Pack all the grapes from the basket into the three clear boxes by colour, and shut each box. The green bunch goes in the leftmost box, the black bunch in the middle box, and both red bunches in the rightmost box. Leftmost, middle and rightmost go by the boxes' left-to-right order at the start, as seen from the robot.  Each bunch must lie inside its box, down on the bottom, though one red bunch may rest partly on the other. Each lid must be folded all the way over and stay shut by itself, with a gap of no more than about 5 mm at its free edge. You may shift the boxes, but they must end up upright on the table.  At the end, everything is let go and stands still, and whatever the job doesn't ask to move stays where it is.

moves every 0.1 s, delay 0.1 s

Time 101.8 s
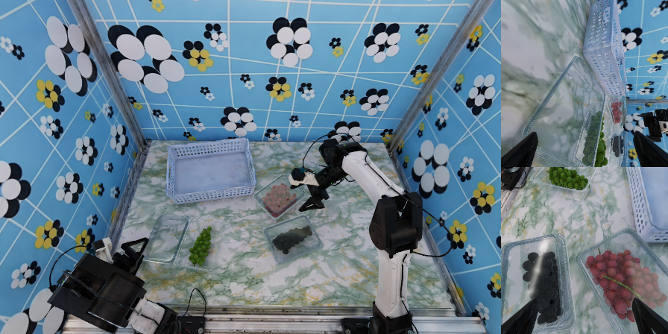C551 R539690369430569482483508598094 L415703333541535584536409520089

L505491488490490484500
L505489486489489483500
L505492483490490484500
L507496480489490484500
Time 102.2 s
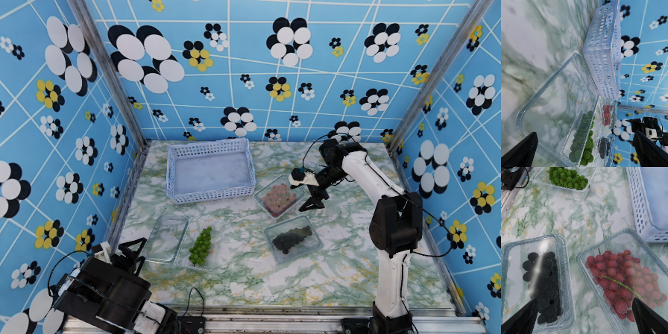C551 R539690369430569482483508598094 L416700330538534586520406528089

L505502479490491487500
L504505478491492489500
L502512485493495494500
L501518491496498499500
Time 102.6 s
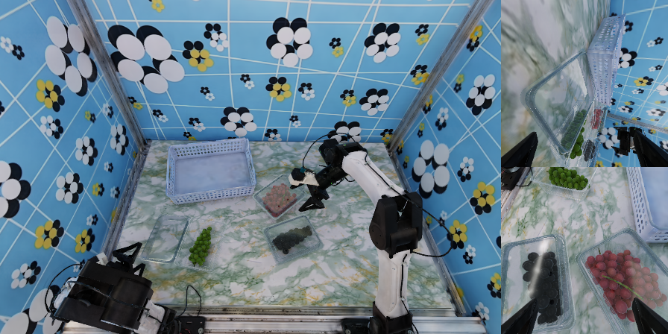C551 R539690369430569482483508598094 L415701326533535588507406535089

L502520497
L499519499498500502500
L497515503499500504500
L497513506499500504500
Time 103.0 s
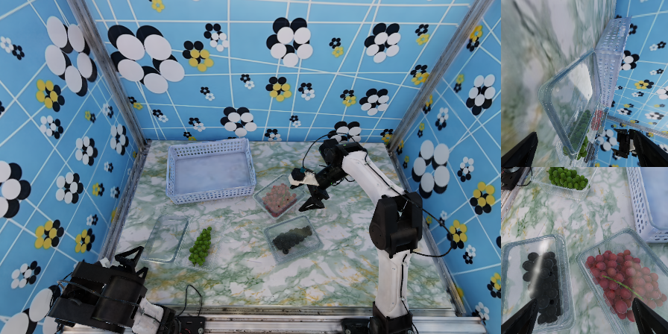C551 R539690369430569482483508598094 L416705325533535588504407536089

L498510509499500503500
L499508512
L498505511
L497502509500499501500
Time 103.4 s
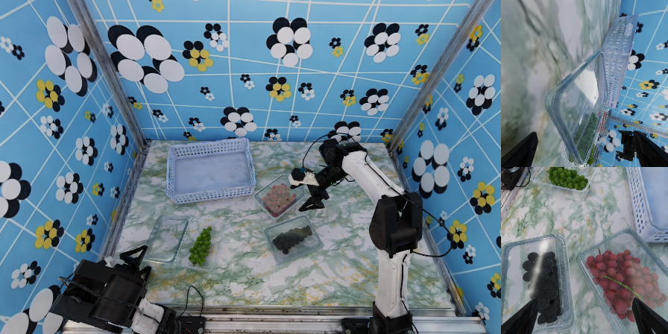C551 R539690369430569482483508598094 L418709328534536587505407537089

L495500509
L496499509
L497500509500499502500
L496499509500498503500
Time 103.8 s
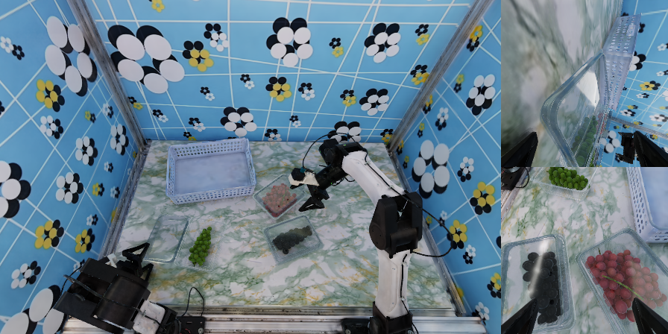C551 R539690369430569482483508598094 L418710330534536587504407537089

L497499509500498503500
L497498509500498502500
L498498505499499501500
L499497502499499500500
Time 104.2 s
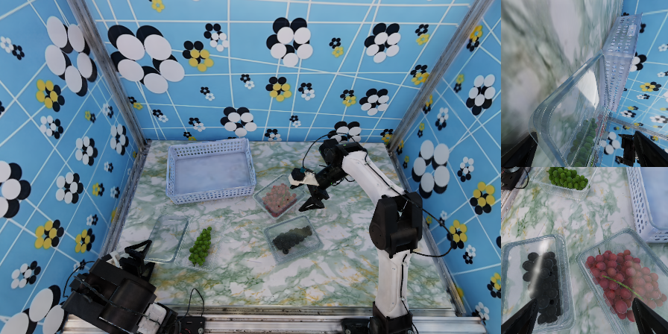C551 R539690369430569482483508598094 L419710332534536587504407538089

L501493499500501502500
L504489498502503504500
L504484498503505507500
L501481498504506510500
